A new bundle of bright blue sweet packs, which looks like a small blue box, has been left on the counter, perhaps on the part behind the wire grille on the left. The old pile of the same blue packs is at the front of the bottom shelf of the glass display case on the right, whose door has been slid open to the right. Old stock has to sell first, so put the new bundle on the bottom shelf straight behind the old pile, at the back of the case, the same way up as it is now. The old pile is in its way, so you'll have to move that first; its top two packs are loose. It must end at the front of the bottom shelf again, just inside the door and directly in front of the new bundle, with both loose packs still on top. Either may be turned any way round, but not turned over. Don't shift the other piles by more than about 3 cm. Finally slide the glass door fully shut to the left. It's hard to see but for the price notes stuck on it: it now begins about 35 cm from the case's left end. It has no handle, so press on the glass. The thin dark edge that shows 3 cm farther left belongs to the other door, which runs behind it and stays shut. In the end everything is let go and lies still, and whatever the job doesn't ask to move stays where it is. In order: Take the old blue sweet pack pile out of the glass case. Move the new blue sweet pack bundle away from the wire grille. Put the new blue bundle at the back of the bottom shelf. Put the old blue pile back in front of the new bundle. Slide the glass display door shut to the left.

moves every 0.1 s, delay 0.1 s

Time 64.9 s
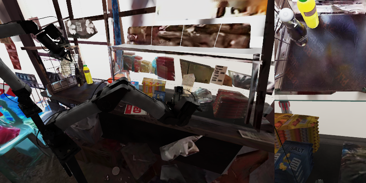C530 R550586389508506599600501492000 L370548456520583552593500464091

R504489506500500499500
R504489506
R504489506
R503489506
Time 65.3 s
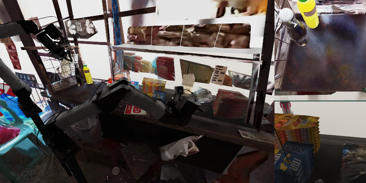C530 R550586389507506600600502492000 L370548456520583552593500464091

R503489506
R504489506
R503489506
R503489506
R503489506
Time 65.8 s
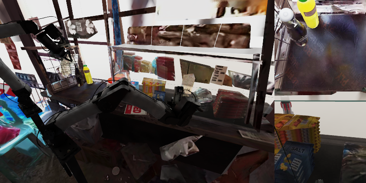C530 R550586389507506600600502493000 L370548456520583552593500464091

R503489506
R503489506
R503489506
R503490505
R503490505
R499482512500501496500
R494475519500500494500
R489480527500500496500
R484484534500499498500
R480486541500497499500
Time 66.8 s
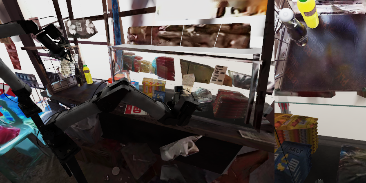C530 R551586389510505599599497490000 L370548456520583552593500464091

R476488548500495500500
R465488551501492500500
R454489555501489500500
R455489554500487501500
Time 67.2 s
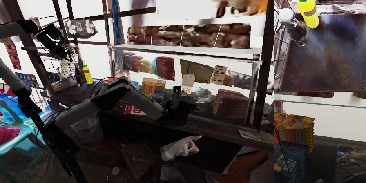C530 R549586389515505599599494485000 L370548456520583552593500464091

R449489555500485501500
R454488553501485500500
R447489555501484499500
R453488553501485499500
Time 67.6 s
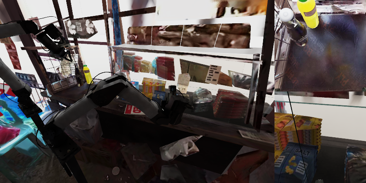C530 R544586391513505599599494487000 L370548456520583552593500464091

R447488554500485500500
R444488554500486500500
R450488552501487500500
R444488552501488499500
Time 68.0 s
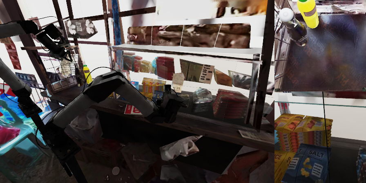C530 R536586394509505599599496491000 L370548456520583552593500464091

R437488552501488500500
R444487550500488502500
R444487549500488502500
R441487547500490501500
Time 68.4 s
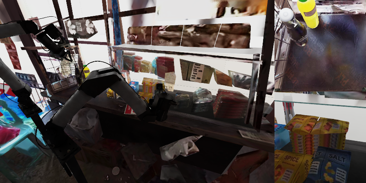C530 R527586397507505600600496493000 L370548456520583552593500464091

R433487548500490500500
R444487544501490500500
R446487542501490500500
R444487540501492500500
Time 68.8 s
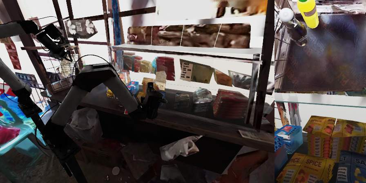C530 R515586401504504600600496496000 L370548456520583552593500464091

R437487541500493501500
R435486540500493500500
R437486537501495500500
R440486534501497499500
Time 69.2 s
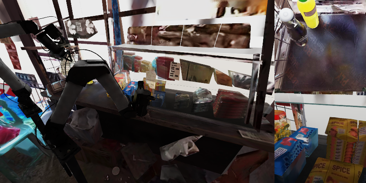C530 R499586406500505600600498500000 L370548456520583552593500464091

R443486532
R448486529
R452486525501499499500
R460487522
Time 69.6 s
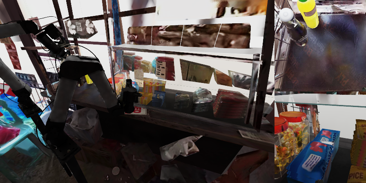C530 R482586412496505600600499504000 L370548456520583552593500464091

R468487518501501499500
R476487515
R483487513501503499500
R486487511502503498500
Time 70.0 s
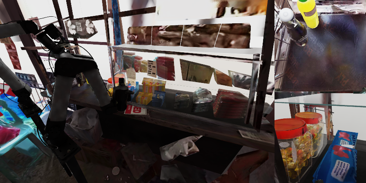C530 R473585415493506600600501507000 L370548456520583552593500464091

R487487511502504498500
R485487510502503498500
R484487509502502497500
R488488502501501497500
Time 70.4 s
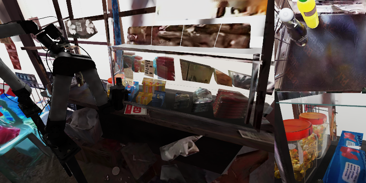C530 R470585416496506600600501504000 L370548456520583552593500464091

R488490497501498497500
R488490492501496497500
R489491487501495497500
R494496478498500501500
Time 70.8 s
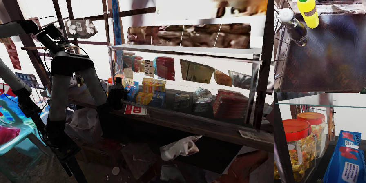C530 R470585416496506600600500504000 L370548456520583552593500464091

R498502471494504505500
R503491465492509504514
R506476464492511499506
R504466461489511493525
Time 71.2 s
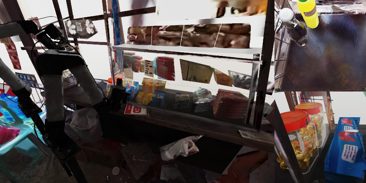C530 R470586409501518598599514497008 L370548456520583552593500464091

R502467458485510492521
R509457458483510486540
R519445459483510480540
R524448471489508478540
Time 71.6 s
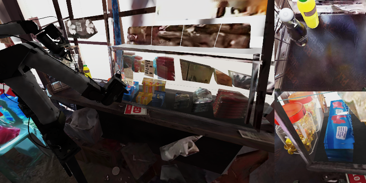C530 R469577396509541591597519482063 L370548456520583552593500464091

R524457482494506479530
R515477490498504487516
R507488491500503493500
R503491492501502496500
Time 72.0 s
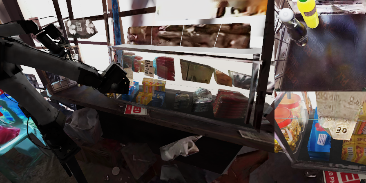C530 R475569393518545588597503478092 L370548456520583552593500464091

R502490492502501496500
R501490493502501497500
R501490493502501497500
R499490496502500497500
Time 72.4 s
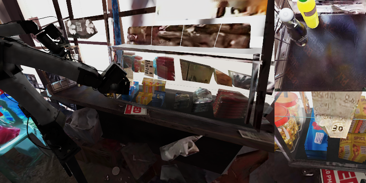C530 R475568392521545587597501476092 L370548456520583552593500464091

R499493498
R498496500
R498498501
R498498501
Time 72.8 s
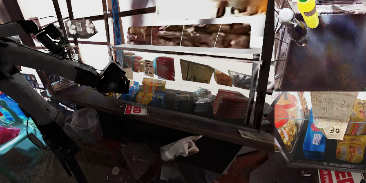C530 R475566391522543587597499476092 L370548456520583552593500464091

hold
hold
hold
hold
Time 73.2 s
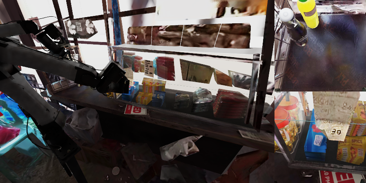C530 R475566391521543588597500477092 L370548456520583552593500464091

hold
hold
hold
hold
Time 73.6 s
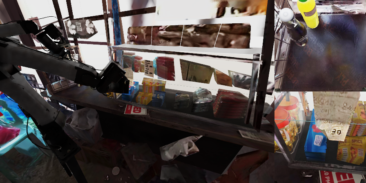C530 R475566391521543588597500477092 L370548456520583552593500464091

hold
hold
hold
hold
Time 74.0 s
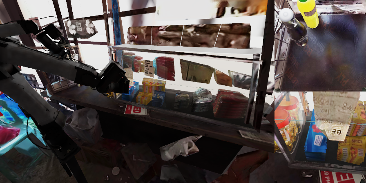C530 R475566391521543588597500477092 L370548456520583552593500464091

hold
hold
hold
hold
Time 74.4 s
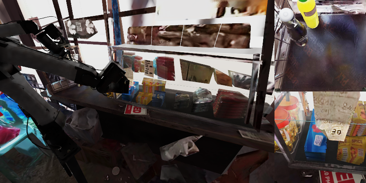C530 R475566391521543588597500477092 L370548456520583552593500464091

done
